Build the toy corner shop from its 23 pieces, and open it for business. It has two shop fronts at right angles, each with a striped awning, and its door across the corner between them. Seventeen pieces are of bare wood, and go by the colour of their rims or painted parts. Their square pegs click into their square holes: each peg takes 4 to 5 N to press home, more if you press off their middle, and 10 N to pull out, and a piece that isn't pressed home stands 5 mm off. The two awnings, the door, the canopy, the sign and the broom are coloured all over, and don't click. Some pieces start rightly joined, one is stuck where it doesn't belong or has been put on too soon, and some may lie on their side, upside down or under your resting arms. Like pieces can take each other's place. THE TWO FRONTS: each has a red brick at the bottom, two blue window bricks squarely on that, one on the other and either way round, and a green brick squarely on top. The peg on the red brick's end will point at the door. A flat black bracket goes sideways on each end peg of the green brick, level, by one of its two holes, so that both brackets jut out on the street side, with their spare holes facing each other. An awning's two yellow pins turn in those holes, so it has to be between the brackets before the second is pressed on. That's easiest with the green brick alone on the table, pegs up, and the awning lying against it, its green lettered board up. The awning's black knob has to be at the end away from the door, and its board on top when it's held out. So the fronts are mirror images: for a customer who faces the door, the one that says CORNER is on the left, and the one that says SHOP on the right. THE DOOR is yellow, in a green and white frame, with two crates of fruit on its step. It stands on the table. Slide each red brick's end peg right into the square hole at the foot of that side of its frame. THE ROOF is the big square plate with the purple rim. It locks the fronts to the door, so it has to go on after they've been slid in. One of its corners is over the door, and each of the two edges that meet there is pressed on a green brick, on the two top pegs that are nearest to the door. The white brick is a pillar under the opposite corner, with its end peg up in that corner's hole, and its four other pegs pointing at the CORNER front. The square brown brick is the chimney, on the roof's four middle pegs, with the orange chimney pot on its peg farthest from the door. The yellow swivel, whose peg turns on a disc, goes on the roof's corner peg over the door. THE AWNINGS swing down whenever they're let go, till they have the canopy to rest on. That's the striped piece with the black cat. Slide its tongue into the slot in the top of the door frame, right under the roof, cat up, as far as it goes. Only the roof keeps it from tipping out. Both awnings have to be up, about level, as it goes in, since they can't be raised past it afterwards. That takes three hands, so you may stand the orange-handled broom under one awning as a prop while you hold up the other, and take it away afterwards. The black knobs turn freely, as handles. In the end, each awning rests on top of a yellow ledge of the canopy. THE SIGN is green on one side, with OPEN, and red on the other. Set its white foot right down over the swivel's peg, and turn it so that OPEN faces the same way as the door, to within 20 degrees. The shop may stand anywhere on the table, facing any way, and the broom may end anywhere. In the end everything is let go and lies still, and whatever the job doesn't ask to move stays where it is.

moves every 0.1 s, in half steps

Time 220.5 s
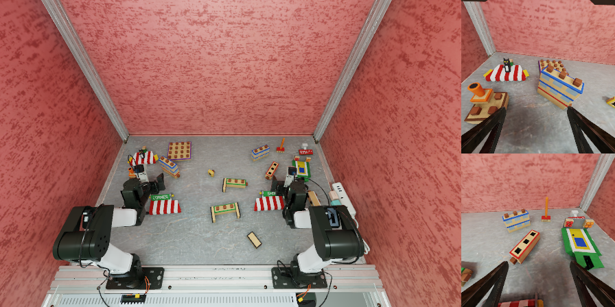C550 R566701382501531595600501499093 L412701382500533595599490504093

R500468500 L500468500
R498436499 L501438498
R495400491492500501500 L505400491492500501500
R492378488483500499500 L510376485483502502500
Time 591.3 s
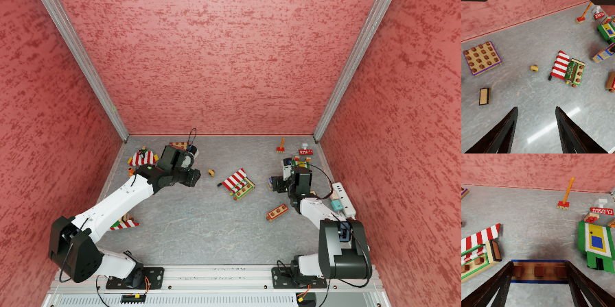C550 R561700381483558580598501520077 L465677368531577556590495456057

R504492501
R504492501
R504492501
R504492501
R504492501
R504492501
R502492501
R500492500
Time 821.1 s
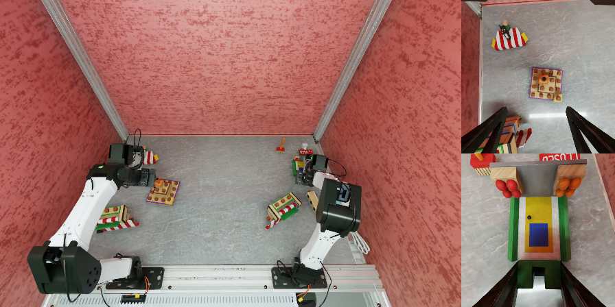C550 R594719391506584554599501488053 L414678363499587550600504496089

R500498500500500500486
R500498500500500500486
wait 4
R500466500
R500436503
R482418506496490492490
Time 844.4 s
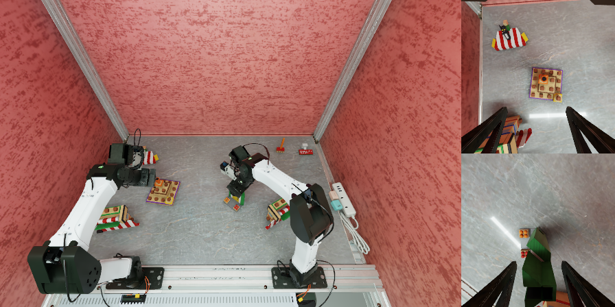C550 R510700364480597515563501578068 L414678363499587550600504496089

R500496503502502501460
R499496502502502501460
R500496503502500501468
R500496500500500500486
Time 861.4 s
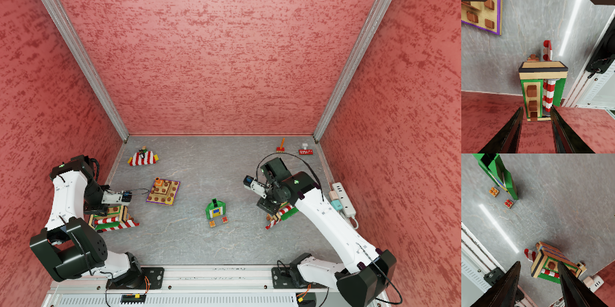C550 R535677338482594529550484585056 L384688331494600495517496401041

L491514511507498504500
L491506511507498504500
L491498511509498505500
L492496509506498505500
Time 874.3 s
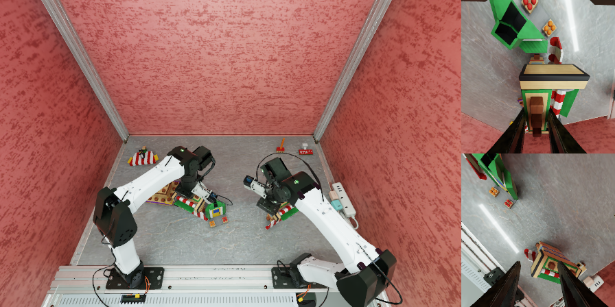C550 R535677338482594529550484585056 L462689350491599505456500410031

L508514496
L507516495
L505520494
L504526493
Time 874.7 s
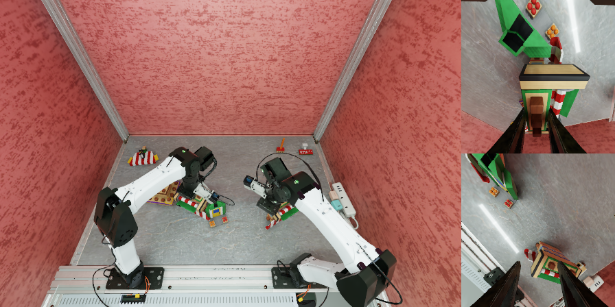C550 R535677338482594529550484585056 L464690350492599506456502410031

L499524492
L498520493
L497514495
L497514495
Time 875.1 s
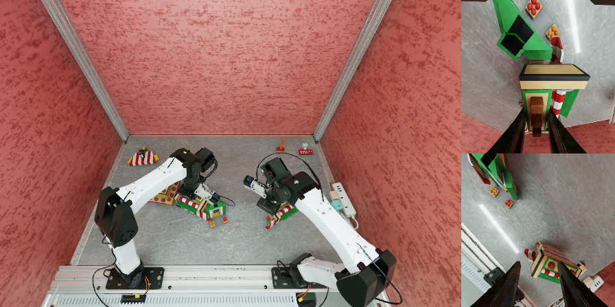C550 R535677338482594529550484585056 L464691350492599506456502410031

L495514493
L495514493
L495514493
L494514492
L494514492
L494514492495500503490
L494512492
L494512492
L494512492
L494512492
L494512492
L494510492
L495510493
L495510493
L495510493
L495508493
L495508493
L495508493
L495508493
L495506493
L497506495
L497506495
L497506495
L497506495
L497506495
L497506495
L497504495
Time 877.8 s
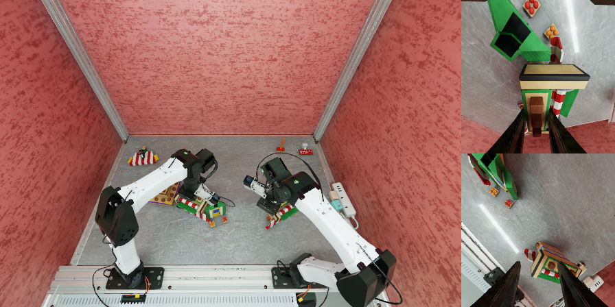C550 R535677338482594529550484585056 L464692349491599505456500410031

L497504497
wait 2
L500502497
L500504497
L501506496
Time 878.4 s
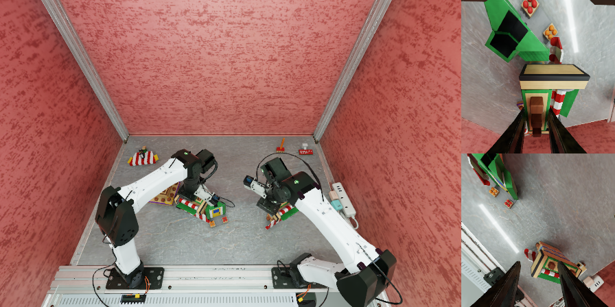C550 R535677338482594529550484585056 L464693349491599504456499410031

L503506497
L506506499
L507506501
L506504502
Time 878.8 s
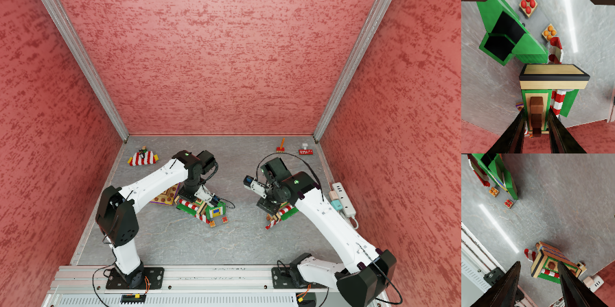C550 R535677338482594529550484585056 L464694348490599503456499410031

L504502501
L504502501
L504502501
L504502501
L504502501
L504502501
L504502501
L504502501
L504502501
L503502503
L502502501
L503502503
L504502501
L506502499
L504502501
L504502501
L504502501
L504502501
L504502501
L504502501
L504502501
L504502501
L504502501
L503502500
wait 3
L505502497
L507502495
L509502495
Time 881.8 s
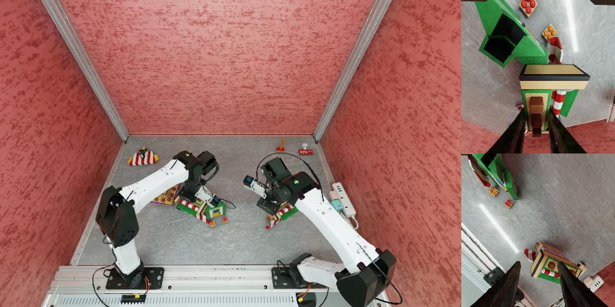C550 R535677338482594529550484585056 L464693348489599504457499410031

L511502493
L514502493
L515504492
L514504493
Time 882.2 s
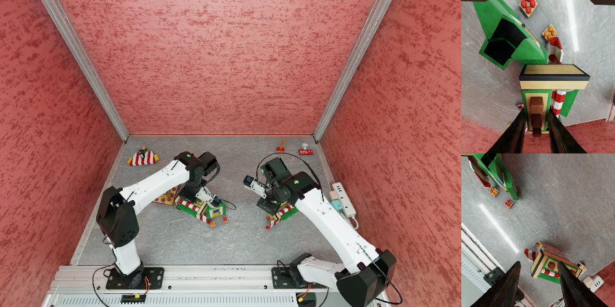C550 R535677338482594529550484585056 L465693348488599505457500410031

L514504493497500495490
L512504495495500493490
L512504495495500493490
L512504495495500493490
L512504495495500493490
L512504495495500493490
L512504495495500493490
L512504495497500495490
L512504495497500495490
L512504495497500495490
L512504495497500495490
L512504495497500495490
L508504496497500495490
L504502498497500495490
L500502500497500495490
L496502502497500495490
L492500504497502495490
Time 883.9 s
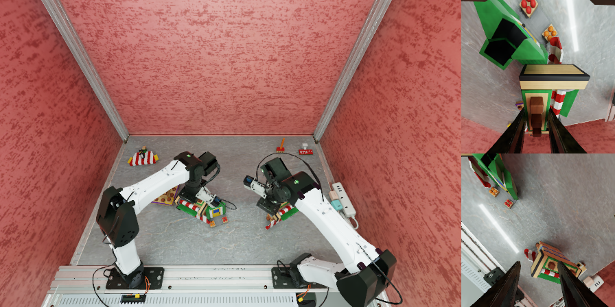C550 R535677338482594529550484585056 L464693348488599505457499409031

L489500507497502495490
L491500505
L492500504
L493498502
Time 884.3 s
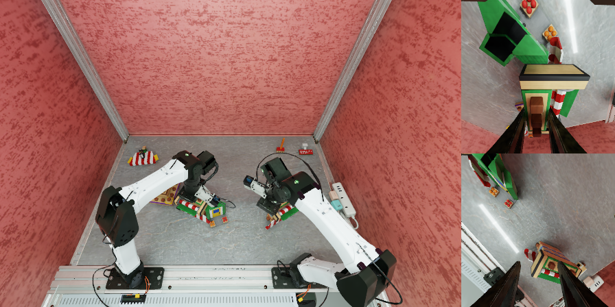C550 R535677338482594529550484585056 L464694348490599504458499409031

L493498502
L493498502
L493498502
L493498502
L495498503
L496498502
L496498502
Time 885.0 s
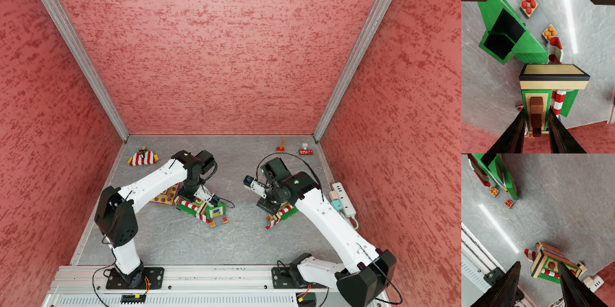C550 R535677338482594529550484585056 L464694348491600503457499410031

L496498502
L496498502
L496498502
L497498500
L497498500
L497498500
L497498500
L497498500
hold
L500500500
L503500500
L504502501502498501490
L504502501
L507504501
L506504499
L506504499
L506504499
L506504499
L506504499
L506504499
L506504499
L504504501
L506504499
L506504499
L504504501
L504504501
L506504499
L506504499
L507504498
L510504498
L511504496
L510504498
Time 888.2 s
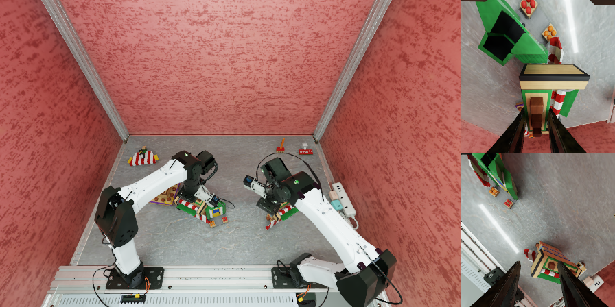C550 R535677338482594529550484585056 L464694348491599504457499410031

L510504498
L510504498
L510504498
L510504498
L510504498
L510504498
L510504498
L510504498
L510504498
L510504498
L510504498
L510504498
L511504496
L512504495498500499490
L511504496
L511504496
L511504496
L511504496
L511504496
L511504496
L511504496
L511504496
L511504496
L511504496
L511504496
L511504496
L511504496
L512504495
L515504494
L516504493
L519504493
